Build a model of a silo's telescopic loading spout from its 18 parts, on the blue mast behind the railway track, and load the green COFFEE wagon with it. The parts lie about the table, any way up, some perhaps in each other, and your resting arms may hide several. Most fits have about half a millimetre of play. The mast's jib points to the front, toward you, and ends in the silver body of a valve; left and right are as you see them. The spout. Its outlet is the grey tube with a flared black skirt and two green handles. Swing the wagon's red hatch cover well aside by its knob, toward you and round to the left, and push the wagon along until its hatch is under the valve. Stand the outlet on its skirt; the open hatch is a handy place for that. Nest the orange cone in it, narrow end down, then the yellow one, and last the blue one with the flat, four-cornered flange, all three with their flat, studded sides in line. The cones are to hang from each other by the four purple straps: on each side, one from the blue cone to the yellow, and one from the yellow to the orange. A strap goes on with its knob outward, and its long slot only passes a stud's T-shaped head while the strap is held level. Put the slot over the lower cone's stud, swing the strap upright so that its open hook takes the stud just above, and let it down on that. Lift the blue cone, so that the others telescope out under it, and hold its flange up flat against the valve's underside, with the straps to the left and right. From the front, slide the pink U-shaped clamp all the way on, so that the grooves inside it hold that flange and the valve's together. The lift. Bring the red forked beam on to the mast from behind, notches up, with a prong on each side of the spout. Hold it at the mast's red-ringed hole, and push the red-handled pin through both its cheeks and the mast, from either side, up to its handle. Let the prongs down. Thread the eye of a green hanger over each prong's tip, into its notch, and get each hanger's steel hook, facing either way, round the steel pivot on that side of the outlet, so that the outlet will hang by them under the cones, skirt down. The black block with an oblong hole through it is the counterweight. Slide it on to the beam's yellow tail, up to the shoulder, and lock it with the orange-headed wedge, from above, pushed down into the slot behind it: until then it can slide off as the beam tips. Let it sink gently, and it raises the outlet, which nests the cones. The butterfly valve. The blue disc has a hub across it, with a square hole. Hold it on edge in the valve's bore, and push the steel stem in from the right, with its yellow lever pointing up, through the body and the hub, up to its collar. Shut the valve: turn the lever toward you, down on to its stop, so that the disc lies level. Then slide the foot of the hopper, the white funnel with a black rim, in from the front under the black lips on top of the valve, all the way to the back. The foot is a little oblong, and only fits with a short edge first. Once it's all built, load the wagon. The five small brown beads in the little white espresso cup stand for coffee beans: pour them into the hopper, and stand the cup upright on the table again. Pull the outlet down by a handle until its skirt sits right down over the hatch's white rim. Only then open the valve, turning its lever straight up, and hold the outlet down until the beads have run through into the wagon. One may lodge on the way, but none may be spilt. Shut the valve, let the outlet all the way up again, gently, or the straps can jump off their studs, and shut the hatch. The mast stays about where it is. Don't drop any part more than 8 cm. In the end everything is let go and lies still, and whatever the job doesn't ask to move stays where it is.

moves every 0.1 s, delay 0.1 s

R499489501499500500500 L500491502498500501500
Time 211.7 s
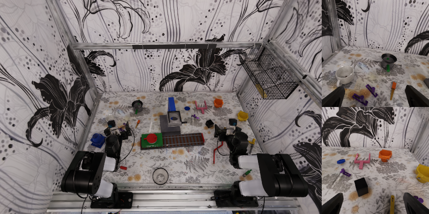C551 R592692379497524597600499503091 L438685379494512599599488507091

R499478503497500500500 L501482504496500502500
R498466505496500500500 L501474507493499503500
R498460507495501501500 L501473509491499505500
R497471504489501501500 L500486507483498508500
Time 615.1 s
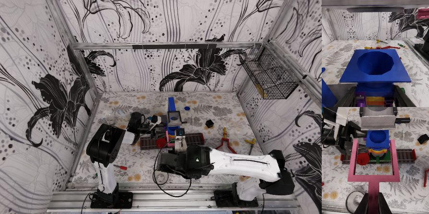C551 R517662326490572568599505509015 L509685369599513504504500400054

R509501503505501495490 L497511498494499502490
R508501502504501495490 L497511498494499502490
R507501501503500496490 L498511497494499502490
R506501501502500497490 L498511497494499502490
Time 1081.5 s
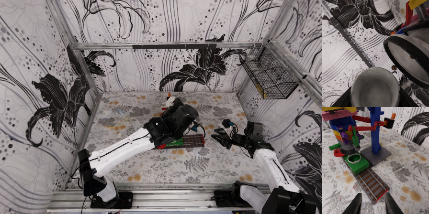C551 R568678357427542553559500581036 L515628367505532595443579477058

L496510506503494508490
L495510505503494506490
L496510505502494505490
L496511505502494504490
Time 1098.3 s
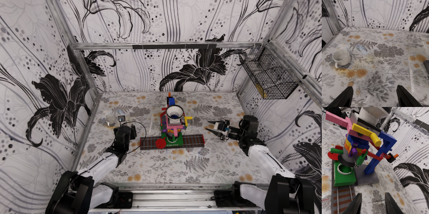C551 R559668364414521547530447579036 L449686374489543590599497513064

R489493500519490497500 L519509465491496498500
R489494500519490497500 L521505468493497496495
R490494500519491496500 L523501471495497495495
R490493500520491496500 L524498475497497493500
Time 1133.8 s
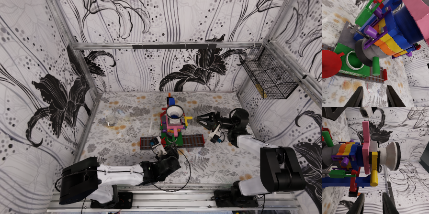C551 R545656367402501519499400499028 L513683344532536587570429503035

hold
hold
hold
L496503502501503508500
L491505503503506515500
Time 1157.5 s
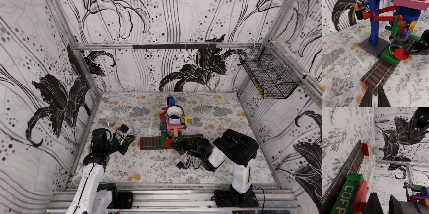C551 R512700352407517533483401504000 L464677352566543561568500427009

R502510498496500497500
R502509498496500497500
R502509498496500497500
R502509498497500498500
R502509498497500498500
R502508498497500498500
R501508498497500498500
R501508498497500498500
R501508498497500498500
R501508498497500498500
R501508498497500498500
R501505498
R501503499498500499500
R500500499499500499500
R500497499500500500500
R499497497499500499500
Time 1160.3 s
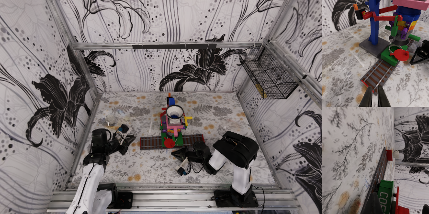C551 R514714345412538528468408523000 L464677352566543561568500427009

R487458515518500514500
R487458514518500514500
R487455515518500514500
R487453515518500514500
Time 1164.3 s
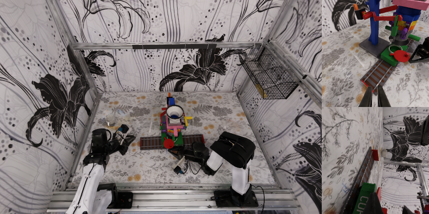C551 R509706347409526533477403512000 L464677352566543561568500427009

R499492521506503504500
R500493520506504504500
R502493523506505504500
R503493526506505504500
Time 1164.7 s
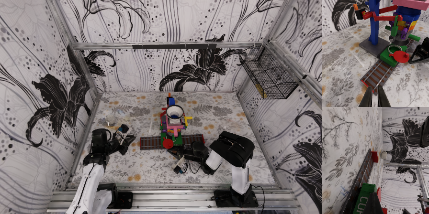C551 R508706347408525531477403512000 L464677352566543561568500427009

R503493526506506504500
R503493526506507503500
R503493526507508503500
R503493526507508503500
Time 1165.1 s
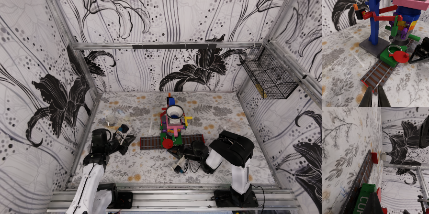C551 R508706347407525529478403512000 L464677352566543561568500427009

R503493526507508503500
R503493526507508503500
R503493524507508503500
R503493518506507502500
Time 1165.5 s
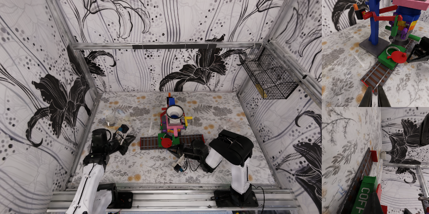C551 R509706350408524531479403512000 L464677352566543561568500427009

R500493509505504503500
R499493501504500503500
R498493497503498503500
R497493496503497503500
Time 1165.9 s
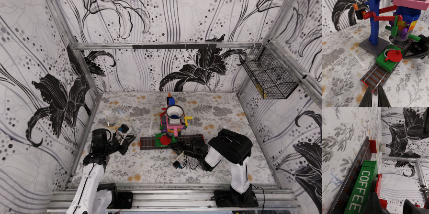C551 R510706355410523538479403510000 L464677352566543561568500427009

R498493496503498503500
R498493496503498503500
R498493496502498502500
R498493497502498502500
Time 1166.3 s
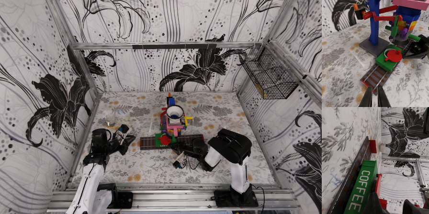C551 R510706355410523538479403510000 L464677352566543561568500427009

R499493497502499502500
R499493498502499502500
R499493498502499502500
R500493494502499502500 L504506501496494497500
R500493490502499502500 L509513503491489495500
R500493491502499502500 L511519504488484493500
R500493491502499502500 L508526505484479492500
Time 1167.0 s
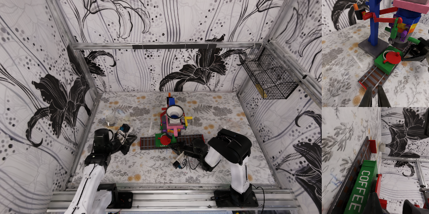C551 R510706355410523538479403510000 L467677352566543562570495429009

R501493493502499502500 L505527507483476492500
R501493493502499502500 L504526509484474492500
R501493493502499502500 L503526510484474492500
R501493493502499502500 L501528511484473492500
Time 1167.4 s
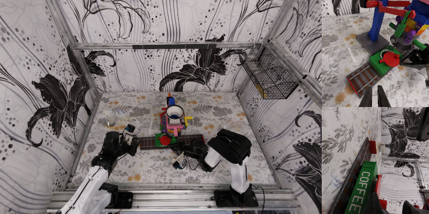C551 R509706354410523538479403509000 L473684352560549564579479442009

R501493494502499502500 L500527511484473492500
R501494497 L501527510484473492500
R503513496495500497500 L501527509485473492500
R504535495489500491500 L502524509486473492500
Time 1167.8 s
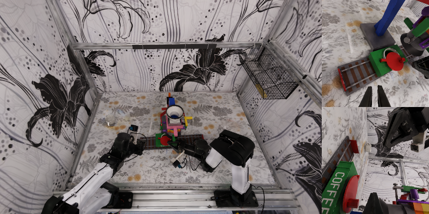C551 R508694354408507539491401496000 L477691353551557565586464463009

R504542496486500489500 L502524509487474492490
R504542496486500488500 L502523509487475492490
R503539497487500489500 L502519511490478493500
R503534497488501490500 L503514512494481494500
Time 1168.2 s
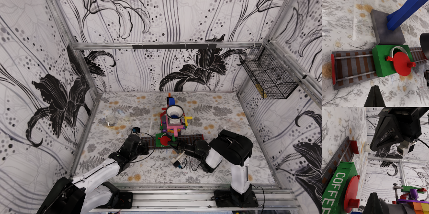C551 R509696353408508539490401497000 L480701353542565563588454488000

R503531498489501491500 L503508513497484495500
R503525498490500492500 L503505512500488496500
R502520499492501493500 L501503511502492498500
R502515500494501495500 L501503510503494499500
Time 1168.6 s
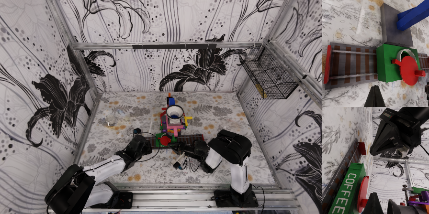C551 R509701353409514538485401502000 L483706355538568563587450502000

R502510500496501497500 L501503508503495500500
R501505500498500498500 L501505507503496500500
R500502501 L501505507503497500500
L499504507503497501500
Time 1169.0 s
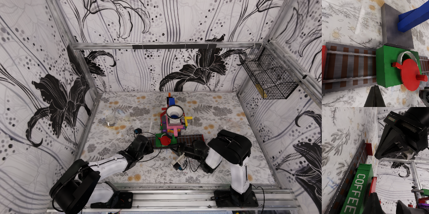C551 R509704352409520537482402507000 L484707356537568564586449503000

R500498501 L497503505502497501500
R500496502 L496501503502497501500
R500496502 L496501503502497502500
R500496502 L496502502502497502500
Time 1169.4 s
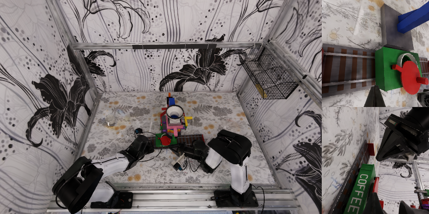C551 R510705352410521537481402508000 L485708357538567564586448504000

R500496501 L495502502502497502500
R499496501 L496502501
R499496501 L496503500
R499496501 L497504499
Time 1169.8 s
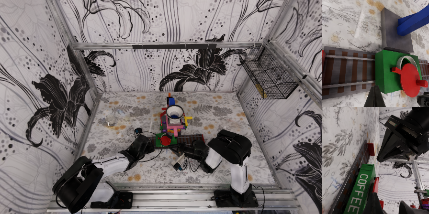C551 R510705352410521537481402508000 L485707358536566566586449504000

R500496501 L497504498
R500496501 L498504497
R499496501 L498504497
R499497500 L499503498
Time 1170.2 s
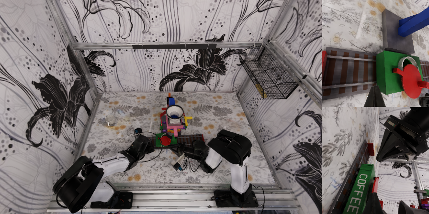C551 R510705352409521537481402508000 L484708358535566567586450505000

R499497501
R500498501
hold
hold
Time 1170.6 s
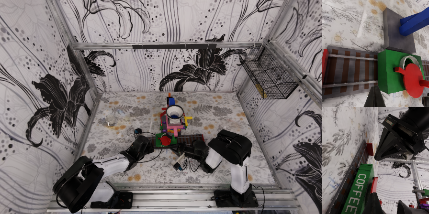C551 R509704352409520537481402507000 L484708358535566567586450505000

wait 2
L505504503
L510508507
L513506508
L515498509
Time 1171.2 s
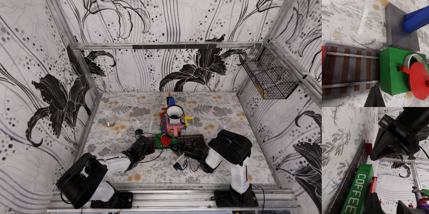C551 R509704352409520537481402507000 L484712358534569564587452506000

L517488512504500497500
L518485513505500497500
L518488511504499498500
L518490508503499498500
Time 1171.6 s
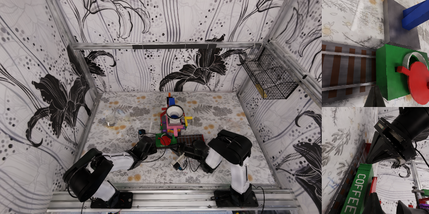C551 R509704352409520537481402507000 L488713358535569564587451505000

L514491508503499498500
L515490508502499498500
L517489507502500497500
L519488507503501497500
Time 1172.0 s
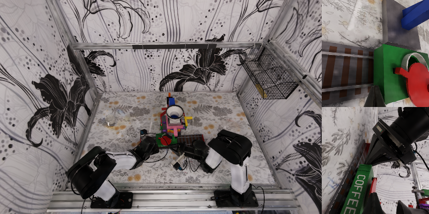C551 R509704352409520537481402507000 L490713359533569565588453506000

L520488507503501496500
L520488507502501496500
L521488507502501496500
L520487506502501496500
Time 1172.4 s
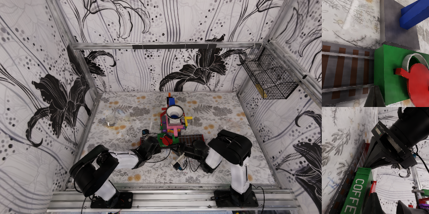C551 R509704352409520537481402507000 L493713359532569565588453507000

L517487506503501496500
L515487506503501496500
L514488506502502496500
L514487506502502496500
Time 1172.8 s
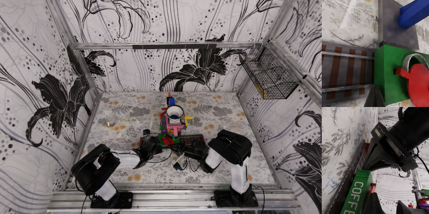C551 R509704352409520537481402507000 L494713359531569565588453507000

L514487506502502496500
L514488506502502496500
L513488505502502496500
L510491503502502496500
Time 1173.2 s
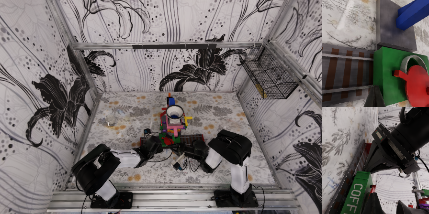C551 R509704352409520537481402507000 L495712360532569565588453507000

L506494502502501497500
L504495503502501498500
L504495502
L502497502
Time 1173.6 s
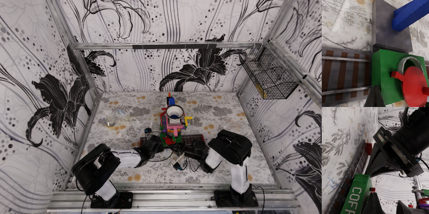C551 R509704352409520537481402507000 L496711361533567566587451506000

L501498501
L501498501
hold
hold
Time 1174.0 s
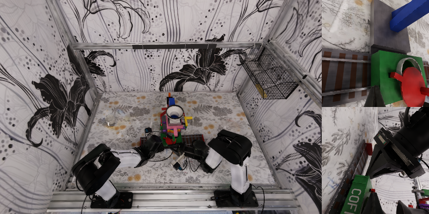C551 R509704352409520537482402507000 L497711361534567566587451505000

hold
R500502501 L501499500
R500503501499500500500 L502499500
R501504503 L503499500
R502505504 L504499501
R503506506 L503500501
R503505506 L502501500
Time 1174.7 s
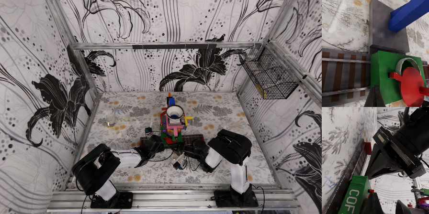C551 R509703354409519538482402506000 L498710361535566566587450505000

R502506505
R502507504
R503509503497500498500
R503510503497500497500
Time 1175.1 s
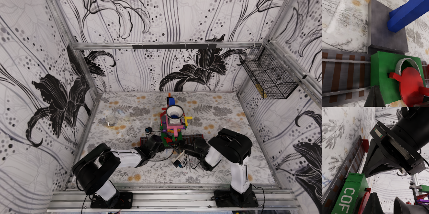C551 R510702356409517538484401505000 L498710361535566566586450504000

R503511503497500497500 L499502499
R503511504497499497500 L499502499
R503510503497499497500 L499502499
R503511501497499497500 L499502499
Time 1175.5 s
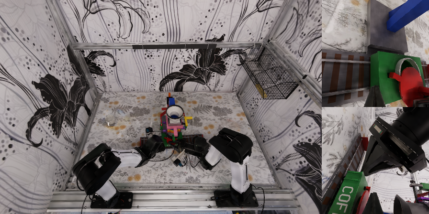C551 R510702357409517538484401505000 L498710361535566566586450504000

R502511499497500497500 L499502499
R501510498497500498500 L499502499
R501510498497500498500 L499502499
R501510499497500498500 L499502499
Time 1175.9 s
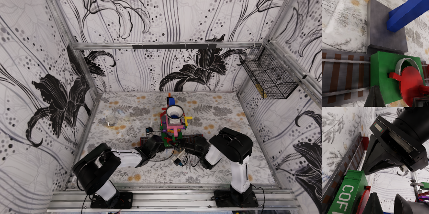C551 R510702358409517538483402505000 L498710361535566567587450504000

R501508499497500498500 L499502499
R501505499 L499502499
R501504499 L499502499
R501505499 L499502499
R501504499
R501504499
R501504499
R501504499
R501504499
R501504499
R501504499
R501503499
R501503500
R501503499
R500503499
R501503500
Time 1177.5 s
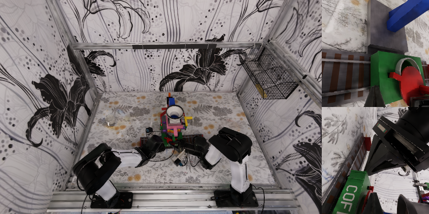C551 R511704357409518537483402506000 L498710361535566566587450504000

R501503500
R501502500
R500503499
R501503499
R501502500
R504501500 L497500499
R508500500 L495499499
R511499499 L493498499
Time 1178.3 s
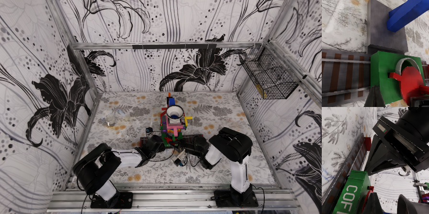C551 R511704358409519537482402506000 L498710361535566566587450504000

R513498499 L491498499
R510497500 L492497499
R507496502 L492497499
R505496504 L492497500
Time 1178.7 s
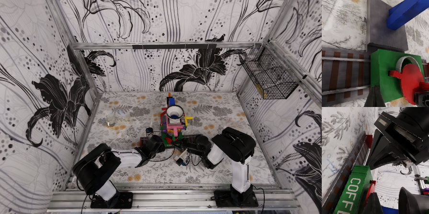C551 R514704358410521537481402509000 L499710360536567565586450504000

R504496505 L492497500
R503496507 L492497500
R502495508 L492497500
R501496509503500500500 L493498500
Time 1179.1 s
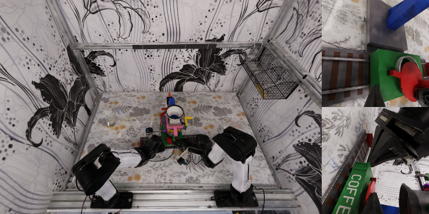C551 R515704359409521537481402510000 L499710360537566565586449503000

R500495509503500500500 L494501500
R500495509503500501500 L496503500
R500495508503500501500 L497502500
R499495508504500501500 L498502500
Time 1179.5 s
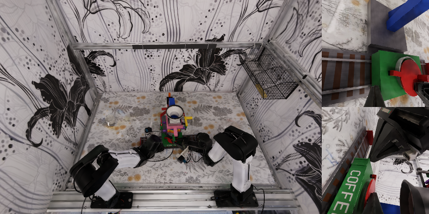C551 R516704361409521537481402510000 L497709360536566566586449503000

R499495508504500501500 L498501500
R498495509504500501500
R498496509504500501500
R498496507504500501500
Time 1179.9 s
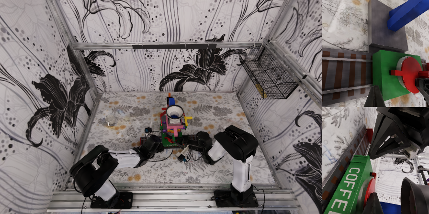C551 R516704363410522537481402510000 L497710360536566566586450503000

R498496504504500501500
R498496503504500501500
R498496503504499501500
R498496503504499501500
R498496502504500501500
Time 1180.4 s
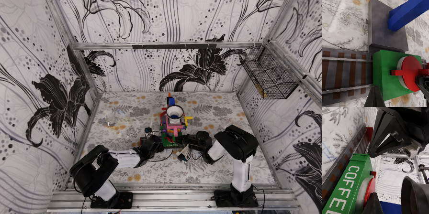C551 R516704364410522537481402510000 L497710360536566566587450503000

R498496501503500501500
R499497502
R500497502
R499497502
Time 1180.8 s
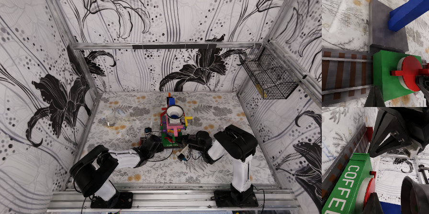C551 R516704364409521537481402509000 L497710360535566566587450504000

R499497502
R500497502
R499497501
R499497501
R500497501
R500497501
R500494500 L494493494
R500492499 L488485487
R504489496 L483479484501501500514
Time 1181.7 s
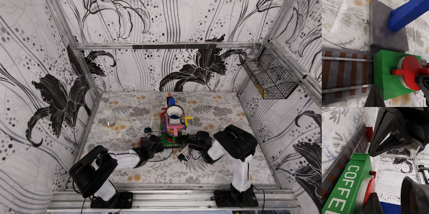C551 R516704364409521537481402508000 L496709359535566566587450504000

R508487493 L481477484502503501506
R516486488 L479483487504508505508
R522484484 L477488488507513509500
R526483482 L479489490509518511515
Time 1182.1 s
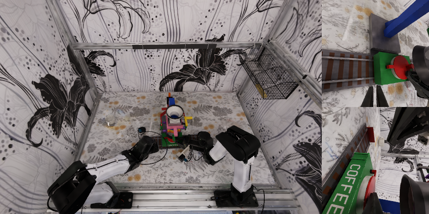C551 R519704362410523538480403510000 L489699356537561570586449499008

R525481481502498503500 L482487491511522511511
R524479480498498504514 L485484492513524511515
R524478481495500506508 L487483491514526511510
R524478482489502508512 L489483490514527512519
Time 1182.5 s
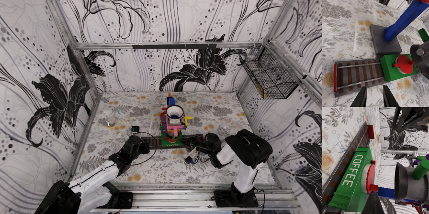C551 R528700359412523541481403512006 L479693356540556573590459482027

R524480482484504510505 L490482489514528512514
R524481483480505511514 L491483488514529512523
R525482483477506511510 L491483487514530511516
R525485483476506511526 L493482487514531511524
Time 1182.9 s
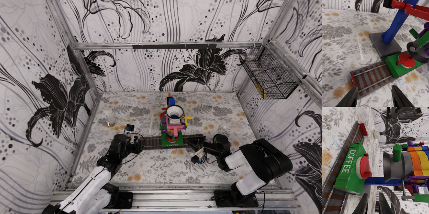C551 R536694356414521546490404525020 L470686356546550574589475461054

R525488482474506511521 L495479487515532510516
R516498483478502508512 L505479489512527506508
R514501483479502507524 L507474491513526504516
R513503483479501507524 L506474491513524504516
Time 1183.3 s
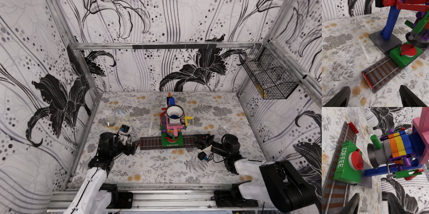C551 R544688355416521550502409541048 L463684354554548569582489444077

R514498484482502507513 L501474493512522503508
R509498485486500506500 L504478494510518502500
R506500485487499506523 L510484494506515500500
R505500487488499505523 L512489494504512498500
